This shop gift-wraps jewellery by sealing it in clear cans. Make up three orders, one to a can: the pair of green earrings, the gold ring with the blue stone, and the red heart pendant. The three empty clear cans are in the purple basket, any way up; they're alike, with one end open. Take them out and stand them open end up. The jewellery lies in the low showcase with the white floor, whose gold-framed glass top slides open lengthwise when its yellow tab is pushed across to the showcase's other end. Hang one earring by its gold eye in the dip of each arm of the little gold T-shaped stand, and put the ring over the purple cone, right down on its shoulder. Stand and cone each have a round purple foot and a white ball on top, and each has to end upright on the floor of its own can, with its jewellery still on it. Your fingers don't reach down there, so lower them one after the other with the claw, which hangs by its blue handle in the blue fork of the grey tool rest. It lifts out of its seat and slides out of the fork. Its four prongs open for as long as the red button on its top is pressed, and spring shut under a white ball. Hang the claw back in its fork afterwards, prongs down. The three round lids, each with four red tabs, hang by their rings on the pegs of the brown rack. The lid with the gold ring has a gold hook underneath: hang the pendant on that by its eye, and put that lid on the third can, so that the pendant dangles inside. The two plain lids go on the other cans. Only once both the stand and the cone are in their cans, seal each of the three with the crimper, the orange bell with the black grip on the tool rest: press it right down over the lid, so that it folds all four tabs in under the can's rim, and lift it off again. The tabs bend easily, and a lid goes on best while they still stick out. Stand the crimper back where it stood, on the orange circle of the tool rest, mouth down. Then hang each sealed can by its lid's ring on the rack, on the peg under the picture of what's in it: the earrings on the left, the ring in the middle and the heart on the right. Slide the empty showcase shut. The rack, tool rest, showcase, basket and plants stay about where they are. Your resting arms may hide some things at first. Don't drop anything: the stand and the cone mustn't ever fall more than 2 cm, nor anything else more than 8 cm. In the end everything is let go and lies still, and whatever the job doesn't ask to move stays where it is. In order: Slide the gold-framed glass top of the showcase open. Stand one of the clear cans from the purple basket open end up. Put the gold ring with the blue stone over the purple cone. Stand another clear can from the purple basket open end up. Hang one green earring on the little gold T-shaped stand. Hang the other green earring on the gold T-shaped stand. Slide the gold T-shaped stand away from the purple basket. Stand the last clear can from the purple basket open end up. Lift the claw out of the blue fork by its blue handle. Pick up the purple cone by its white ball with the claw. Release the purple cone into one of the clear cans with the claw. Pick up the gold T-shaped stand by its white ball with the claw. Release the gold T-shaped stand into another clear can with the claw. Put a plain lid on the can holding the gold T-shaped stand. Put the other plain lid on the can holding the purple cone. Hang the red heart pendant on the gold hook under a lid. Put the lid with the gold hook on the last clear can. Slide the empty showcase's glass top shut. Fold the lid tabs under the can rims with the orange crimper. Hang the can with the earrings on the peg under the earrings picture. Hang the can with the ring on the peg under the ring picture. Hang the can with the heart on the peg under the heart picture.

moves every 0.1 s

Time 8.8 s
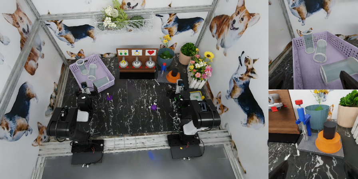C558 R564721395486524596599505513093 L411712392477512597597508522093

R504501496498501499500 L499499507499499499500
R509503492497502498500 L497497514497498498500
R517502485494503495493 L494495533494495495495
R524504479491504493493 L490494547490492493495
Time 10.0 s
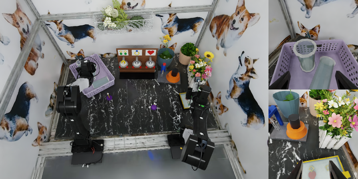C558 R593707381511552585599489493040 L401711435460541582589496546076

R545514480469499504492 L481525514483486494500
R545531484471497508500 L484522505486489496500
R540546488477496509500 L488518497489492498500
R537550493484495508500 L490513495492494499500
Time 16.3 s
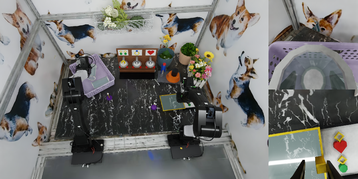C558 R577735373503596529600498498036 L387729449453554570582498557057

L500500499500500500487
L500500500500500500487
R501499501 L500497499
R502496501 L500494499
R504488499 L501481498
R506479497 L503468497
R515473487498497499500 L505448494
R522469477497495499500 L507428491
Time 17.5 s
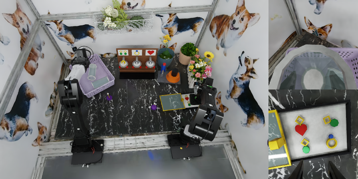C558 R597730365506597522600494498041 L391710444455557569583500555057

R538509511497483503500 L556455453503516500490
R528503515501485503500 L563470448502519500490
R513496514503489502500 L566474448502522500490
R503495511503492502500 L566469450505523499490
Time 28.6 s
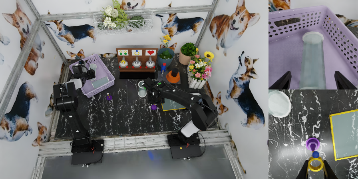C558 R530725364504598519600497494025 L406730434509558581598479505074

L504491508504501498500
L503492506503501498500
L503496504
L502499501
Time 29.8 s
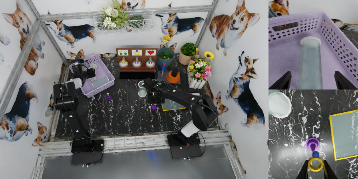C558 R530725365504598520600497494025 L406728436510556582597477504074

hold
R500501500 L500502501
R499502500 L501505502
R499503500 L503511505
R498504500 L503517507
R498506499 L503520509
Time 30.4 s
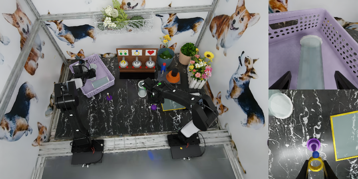C558 R529724365504598520600498494025 L407732437511557582597476504074

R499508499 L503520510
R500512499 L502517510
R501515498 L500514510
R503518497497501498490 L500512508
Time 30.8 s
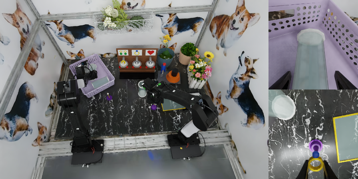C558 R528725365502598522600499495025 L407739439511557581597476503074

R503520496497501498490 L500511508
R503522497497501498490 L500508506
R503525496497501498490 L499506505
R503528496497501497490 L499502503
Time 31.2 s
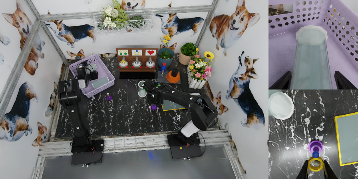C558 R528729365502598522600499494025 L408742441511557582597476503074

R503530497497500498490 L499500502
R503530498497500498490
R503530498498500498490
R502526498
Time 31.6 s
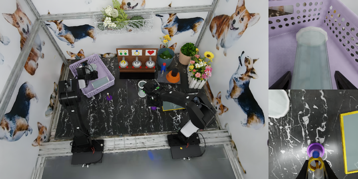C558 R528735365503598521600499494025 L407741441511556582597476503074

R503524498
R503519498
R503516497498500498490
R504514497497500498490
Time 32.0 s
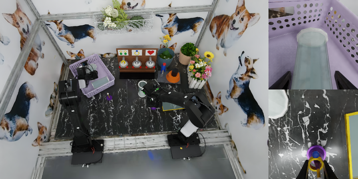C558 R528737366502598522600500494025 L407741441510556582597477504074

R505513496497500497490
R505513495497500497490
R506512495497500497490
R506512495497500497490
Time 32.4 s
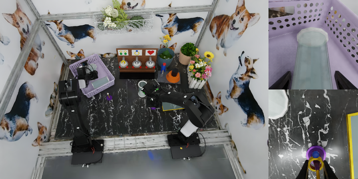C558 R528739365502598521600499494025 L407741441510556582597477504074

R505510495497500497490
R504506497
R502502499
R502501499
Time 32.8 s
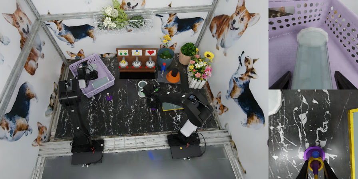C558 R528741365504598520600497495025 L407741441510556582597477504074

hold
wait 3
R501500500500501500516 L500501500500500500469
R501500500500500500516 L500501500500500500469
R501500500500500500512 L500501500500501500483
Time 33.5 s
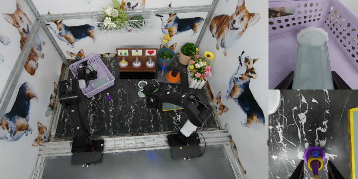C558 R529741364504598519600497495039 L407741441510556582597477504062

L501501500500501500482
L500501500500500500482
hold
R499496500 L500497500
R499493500 L500494500
R500481500 L500480498
R500469501 L499467496
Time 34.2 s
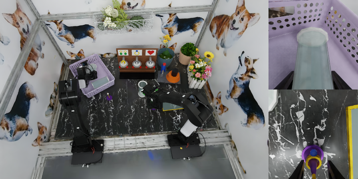C558 R529740364505598518600496495039 L407741441510556582597477504062

R502452504501499501500 L497447492
R505441505501497501500 L496428490
R525444505498489499500 L502413489503500499490
R542452505495482496500 L507404489505501497490
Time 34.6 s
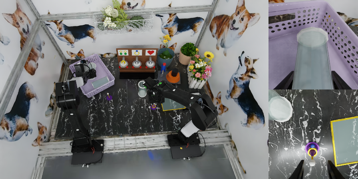C558 R532724368504598521600497497039 L408730437510561579597476506062

R558465503492473495500 L522414476499499489490
R560472503491465496500 L536430462493498481490
R559480504492459498500 L549446449485496474490
R555484506494456500500 L558454443479495470490
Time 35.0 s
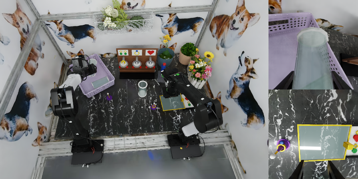C558 R555718372506599514598491519039 L418713427519564574592461511062

R553491508498453502500 L557458441475493468490
R552495511501452504500 L553458441473491468490
R553502513504452504495 L549457444472488470490
R554509516506452504495 L547459444470487472490
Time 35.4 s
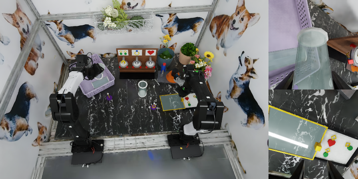C558 R577719373501599511586493551036 L436705413534574558575442531062

R556518519509453503495 L546463447468485474490
R558523520511454502500 L544468447466484475490
R557525519513457501500 L542476450464483478490
R555527517514460500500 L541484454462483480490
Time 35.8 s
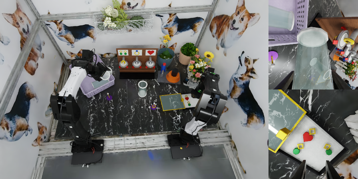C558 R600727376495599514564492577033 L451697402545580540555440557062

R541521515513467500500 L540498459460482483490
R529514514513473500500 L539509462458481485490
R512503514511480501500 L539520466457480488490
R501498514509486502500 L540524470458480491490
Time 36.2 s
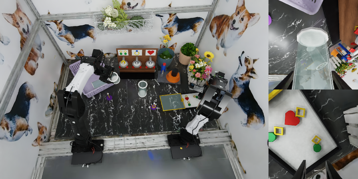C558 R611734377493598519546486588033 L465703395552584517537460584062

R496496512507492503500 L541532477460480493490
R495495510505495503500 L540538480461480495490
R495496509504497504500 L530540485469483496490
R495496508504498504500 L522539488476487497490
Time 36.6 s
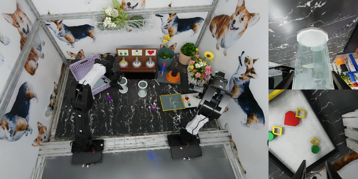C558 R610733378492597521542484590033 L478719392553585497521490597062

R496496507504498503500 L512525491486491497490
R497496505503499502500 L506517492491494497490
R499497503 L502505492494496497490
R500498502 L501498492496498497490
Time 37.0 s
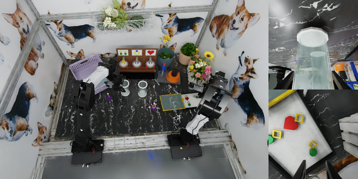C558 R609733379489597523541483590033 L480726392554584495516496599062

L501495491495499498490
L500495489495499498490
L500494489494499498490
L500494489494499498490
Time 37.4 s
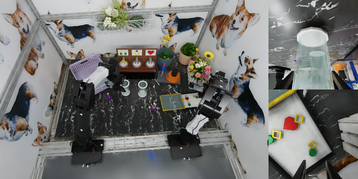C558 R609733379489597524541483590033 L480726392555583495516496599062

L500494489495499499490
L499495491496500500490
L498496493
L499496496
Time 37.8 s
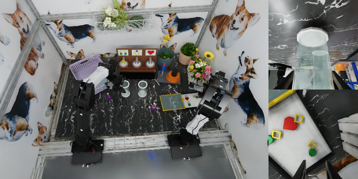C558 R609733379489596524541482590033 L480726390556583491515500599062

L500496498
L500496500
L500496501
L500496501
L500496501
L500496501
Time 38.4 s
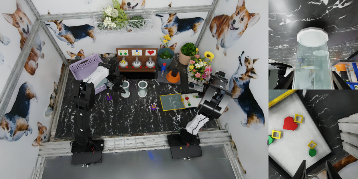C558 R609733379489596524541482590033 L480726389556583491515501599062

L500496501
L500497501
hold
hold
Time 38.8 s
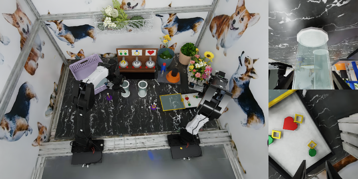C558 R609733379489597524541482590033 L480725389556582491515500599062

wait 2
R500502499 L500502501
R500504499 L500504501
R499510499 L500508500
R499515499500501501500 L500512500
R499518499 L501514500
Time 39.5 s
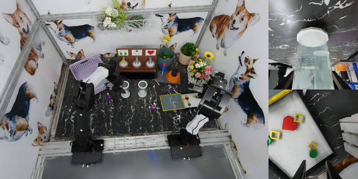C558 R609735379490596524541482590033 L480726389556583491515501599062

R500519501 L501513502
R500518501 L501511503
R499518500 L501511504
R499514500 L501510503
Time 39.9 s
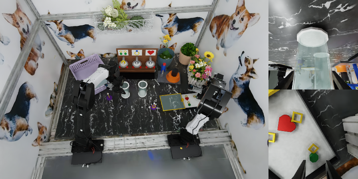C558 R610738379490596525541481589033 L480728389556583492515500599062

R499512500 L501510503
R498510499 L500510502
R498509498 L500509501
R497509498 L500508501
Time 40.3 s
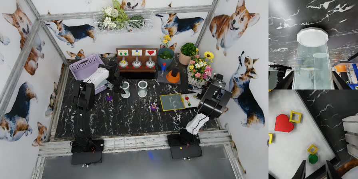C558 R610739380491596526541480589033 L480728389556582492515499599062

R497508498 L500508501
R497508498 L500508501
R497507498 L500507501
R498504498 L500506501
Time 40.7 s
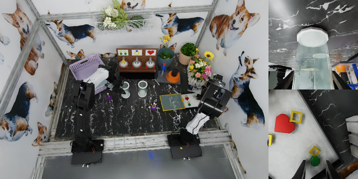C558 R610740379490596524541482589033 L480729389556582493515499599062

R499502500 L500505501
R499501500 L500505500
L500505500
L499505500
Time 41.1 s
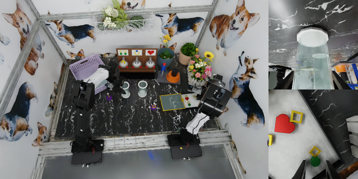C558 R610740379490596524542482589033 L480729390556582493515499599062

L499505500
L500503500
hold
hold
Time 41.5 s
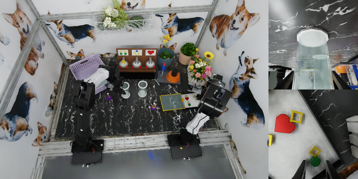C558 R610740379490596524542482589033 L480730390556582492515499599062

L499501500500499499519
L499500500500499499519
L500501499499500500515
hold
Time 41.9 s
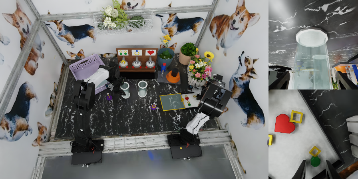C558 R610740379490596524542482589033 L480730390556582492515499599079

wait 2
L496495500
L492490501499499500500
R498501500500500500494 L485477503
R498501501500500500494 L478465506
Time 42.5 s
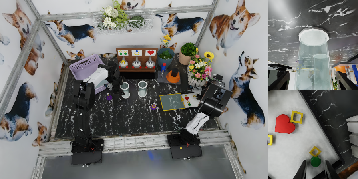C558 R609740379489596524542482589029 L478728390556582491514501599079

R498501501500500500492 L467455506505503501500
R499501501500500499494 L460450504508506503500
R499501501500500499495 L447458497514514508489
L437464495521521513489
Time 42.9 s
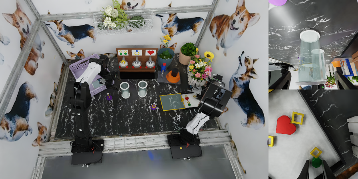C558 R609741379489596524543483589022 L466717393554584495519494598072

R500501501500500499485 L428471490525527518485
R500501501500500499485 L424475489526531521491
R500500502500500498491 L422480484524534523486
R500500502500500498491 L421484480522536525491
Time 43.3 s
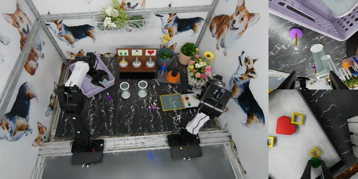C558 R609741379488596524543483589016 L444711391539592504544477587054

R501501501500499498492 L421484476518538527486
R501500501 L421482473516539529491
R501498501 L424480470512540529486
R501496502 L426481466508540529491
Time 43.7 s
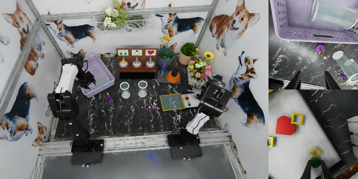C558 R609741379488596524543483589016 L422706383518598508575481564037

R500489501 L439483470505534525492
R501481501 L452487475502528521500
R501477502 L471491484501519515500
R502473502 L483493490501512510500
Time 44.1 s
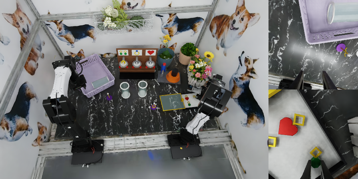C558 R608740379488597523543484589016 L410704377505600507589492545032

R503475503502499497490 L489494493501507507500
R503478502502499497490 L491494495502504506500
R503480502502499497490 L492493495502502505500
R504480503503499496490 L493493495502501504500
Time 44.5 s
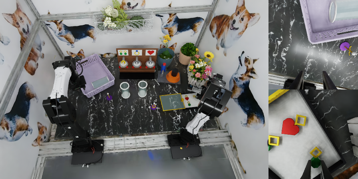C558 R608739378487597522543486589016 L408704376502600506592496540032

R504479504503499496490 L494493497502501503500
R505479505503499496490 L495496498
R504482504503499496490 L497500499
R503490502502500497490
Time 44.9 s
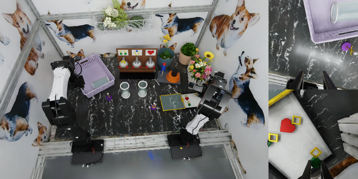C558 R609734380489596525543481589016 L407702375499600508592498539032

R500498498
R500502498
R500503498
R500503499
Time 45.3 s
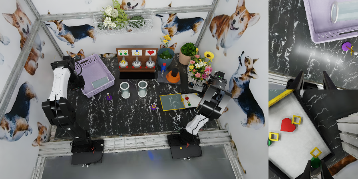C558 R609733380490596525542481589016 L407702375499600508592498539032

R500503499
R500502499
R499502499
R499502499
R500502499
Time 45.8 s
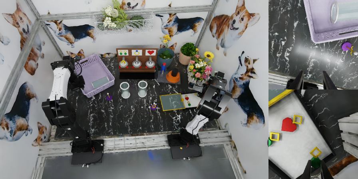C558 R609734379490596525542482589016 L407702375499600508592498539032

hold
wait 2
R492495503499499500490
R485489505
R466474511498499499490
